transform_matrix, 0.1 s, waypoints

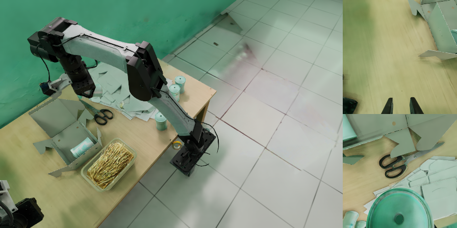R 406 -152 188, 12 -2 -99, 93 -34 12, 44. L 257 201 112, 62 -23 -75, -30 -95 4, 22. Camera -116 4 711, 35 -43 -83, -78 -63 0
right matrix: 0.338 0.934 0.117 0.406 0.941 -0.337 -0.025 -0.152 0.016 0.119 -0.993 0.188; gripper: 0.044
left matrix: 0.727 -0.303 0.616 0.257 -0.206 -0.952 -0.226 0.201 0.656 0.038 -0.754 0.112; gripper: 0.022

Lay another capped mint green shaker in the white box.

right matrix: 0.173 0.934 0.312 0.412 0.981 -0.137 -0.135 -0.037 -0.083 0.329 -0.941 0.157; gripper: 0.000
left matrix: 0.722 -0.316 0.616 0.257 -0.211 -0.948 -0.238 0.201 0.659 0.042 -0.751 0.112
